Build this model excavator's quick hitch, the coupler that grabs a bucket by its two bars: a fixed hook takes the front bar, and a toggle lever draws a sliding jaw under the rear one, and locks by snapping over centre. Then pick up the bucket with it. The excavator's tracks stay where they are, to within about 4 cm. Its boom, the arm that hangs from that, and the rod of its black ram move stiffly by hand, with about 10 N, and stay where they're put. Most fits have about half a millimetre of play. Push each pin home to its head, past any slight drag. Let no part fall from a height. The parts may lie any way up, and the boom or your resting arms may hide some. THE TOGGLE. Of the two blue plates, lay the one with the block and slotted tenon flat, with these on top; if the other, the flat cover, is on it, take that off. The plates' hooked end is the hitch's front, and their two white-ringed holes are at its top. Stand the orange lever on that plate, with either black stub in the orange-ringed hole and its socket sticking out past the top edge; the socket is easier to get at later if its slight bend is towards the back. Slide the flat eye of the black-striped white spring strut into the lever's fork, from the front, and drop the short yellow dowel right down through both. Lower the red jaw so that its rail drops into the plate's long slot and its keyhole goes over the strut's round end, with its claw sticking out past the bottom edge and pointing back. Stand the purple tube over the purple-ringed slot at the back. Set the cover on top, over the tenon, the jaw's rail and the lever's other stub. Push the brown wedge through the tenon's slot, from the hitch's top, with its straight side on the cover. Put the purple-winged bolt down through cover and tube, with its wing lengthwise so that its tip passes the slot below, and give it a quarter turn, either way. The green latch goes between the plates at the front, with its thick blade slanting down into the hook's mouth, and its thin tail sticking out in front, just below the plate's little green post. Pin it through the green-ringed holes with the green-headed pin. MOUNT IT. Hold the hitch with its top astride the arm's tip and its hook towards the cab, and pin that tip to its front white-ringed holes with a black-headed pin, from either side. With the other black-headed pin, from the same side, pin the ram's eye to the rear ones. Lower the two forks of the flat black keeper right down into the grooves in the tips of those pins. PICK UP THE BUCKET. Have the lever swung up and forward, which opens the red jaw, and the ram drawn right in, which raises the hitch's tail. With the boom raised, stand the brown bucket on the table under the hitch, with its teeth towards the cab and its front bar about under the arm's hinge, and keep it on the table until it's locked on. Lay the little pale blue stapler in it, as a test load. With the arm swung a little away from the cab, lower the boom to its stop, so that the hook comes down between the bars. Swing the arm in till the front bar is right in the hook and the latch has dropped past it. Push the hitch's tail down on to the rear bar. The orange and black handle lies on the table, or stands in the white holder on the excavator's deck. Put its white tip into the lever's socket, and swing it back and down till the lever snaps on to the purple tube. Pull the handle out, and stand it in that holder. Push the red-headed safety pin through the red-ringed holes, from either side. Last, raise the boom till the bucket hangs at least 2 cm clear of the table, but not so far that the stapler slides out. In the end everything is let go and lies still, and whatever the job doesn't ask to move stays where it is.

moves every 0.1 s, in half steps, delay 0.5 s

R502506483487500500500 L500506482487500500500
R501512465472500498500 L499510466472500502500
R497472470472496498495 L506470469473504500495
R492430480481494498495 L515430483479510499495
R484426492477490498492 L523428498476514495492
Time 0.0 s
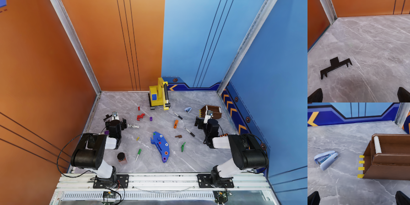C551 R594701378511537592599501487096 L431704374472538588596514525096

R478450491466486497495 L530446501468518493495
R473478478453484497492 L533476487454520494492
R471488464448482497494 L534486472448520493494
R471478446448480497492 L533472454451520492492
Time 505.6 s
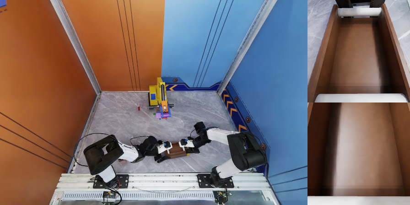C551 R550718321433572483483507598034 L527715318582554516519500402078

R503504508
R502504505
R503502504
R504504502
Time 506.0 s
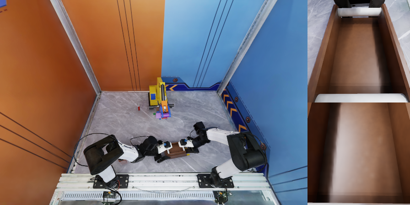C551 R549718322432572484482504598034 L527715318582554516519500402078

R504504502
R504502502
R504502502
R504502500
R502502501
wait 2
R504502502
hold
R502502501501500498517
R502502501501498498517
R502502501501500498516
R496498498
R496498498
R496498498
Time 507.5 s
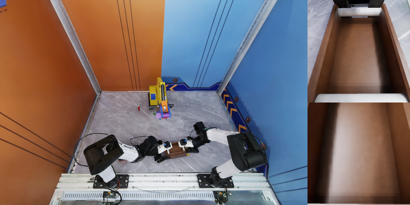C551 R549718322432572485482503598034 L527715318582554516519500402078

R503492490496496503500
R508486484494494504500
R519474483492492503500
R530462479491492505500
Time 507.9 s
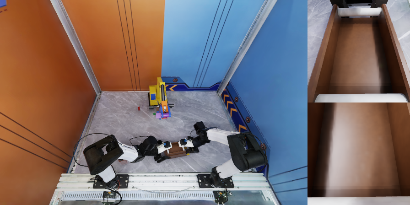C551 R550719323434573486483502598046 L527715319582554517520500402078

R545454489493494505500
R556448498495498506500
R548452507497500505500
R533460509499502506500
R514472498497498507500
R506480492495498506500
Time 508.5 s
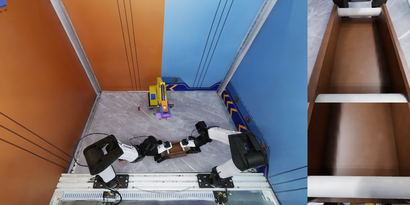C551 R554717323434574484480503598050 L527715319582554516519500402078

R498482490493498505500
R498484490493500505500
R496484494493502505500
R496484494493502505500
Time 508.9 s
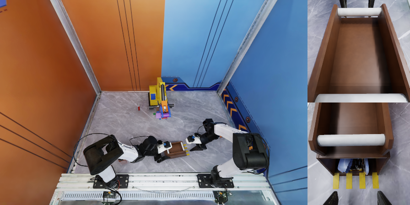C551 R561713326434574488482501598050 L527715319582554516519500402078

R495486496495502506500
R495490496495502506500
R495492497497502505500
R494494499
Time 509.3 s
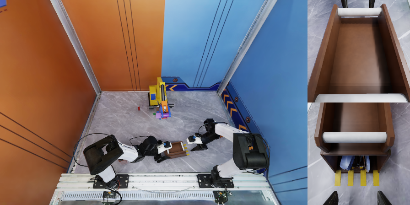C551 R562712326434574487481501598050 L527715319582554516519500402078

R495494502
R496496503
R497498501
hold
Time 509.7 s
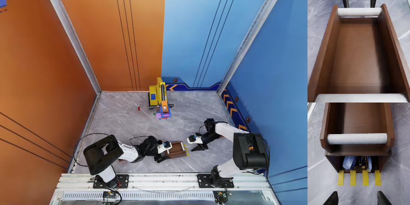C551 R563711325434574485482503598050 L527715319582554516519500402078

hold
hold
R498496513504502502500 L490482517499472502490
R496492522505504503500 L476466535497444501490
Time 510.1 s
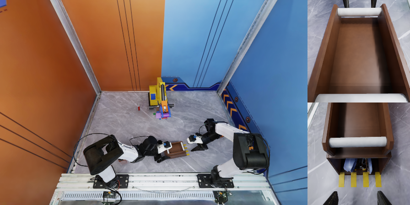C551 R562710325433572485482504598050 L527715319582554516519500402078

R494480550513508506495 L468466538496426500490
R490468573519510507495 L459470544497414496490
R486452602526514510494 L460474547502410492490
R483440618532516513500 L461474548504408491490
